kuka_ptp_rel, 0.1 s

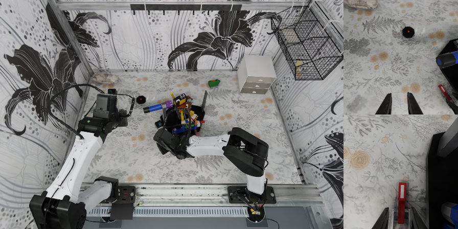R joints 64 112 64 -6 19 25, 247 87 39, 53 36 -77, 55 -84 -1, 30. L joints -10 62 56 -46 -4 -10, 290 269 207, 63 -2 -78, 1 -100 3, 19. Camera -125 39 903, 52 1 -86, 0 -100 -1

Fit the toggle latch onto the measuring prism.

R: PTP_REL {A1 -0.01, A2 -0.10, A3 -0.10, A4 0.10, A5 -0.05, A6 -0.02}
R: GRIP(30.0)
L: GRIP(19.6)
